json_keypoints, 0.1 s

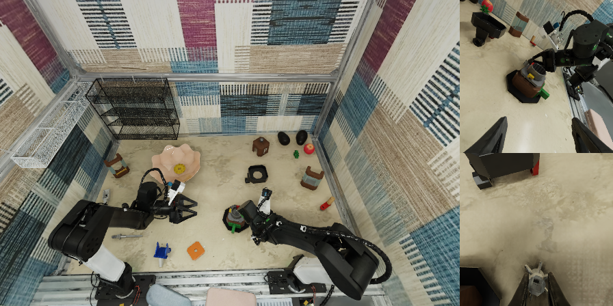R 255 -210 38, 68 -19 -71, -27 -96 0, 20. L 244 69 106, 1 -99 -15, -83 -10 55, 67. Camera -132 -73 893, 64 -1 -77, -3 -100 -1
{"right": {"points": [173.5, -186.8, 123.8, 260.1, -190.3, 38.4, 249.4, -228.9, 38.5]}, "left": {"points": [242.7, 187.9, 124.2, 208.3, 65.2, 129.8, 280.1, 73.5, 81.8]}}

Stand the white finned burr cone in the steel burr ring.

{"right": {"points": [173.8, -186.4, 131.5, 258.2, -197.7, 46.2, 251.8, -220.7, 46.2]}, "left": {"points": [242.9, 187.8, 124.4, 208.3, 65.1, 130.1, 280.3, 73.4, 82.1]}}
